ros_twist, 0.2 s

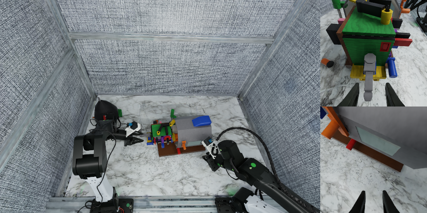R 203 -162 134, 51 36 -78, 57 -82 -1, 26. L 320 178 115, 9 -91 -41, -99 -12 6, 40. Camera -92 98 900, 63 -3 -78, -1 -100 3

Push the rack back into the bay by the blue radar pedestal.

right_twist: {linear: {x: 0.000, y: 0.000, z: 0.000}, angular: {x: 0.00, y: 0.00, z: 0.00}}
right_gripper: {position: 0.026}
left_twist: {linear: {x: 0.004, y: -0.028, z: -0.008}, angular: {x: 0.00, y: 0.00, z: -0.02}}
left_gripper: {position: 0.040}
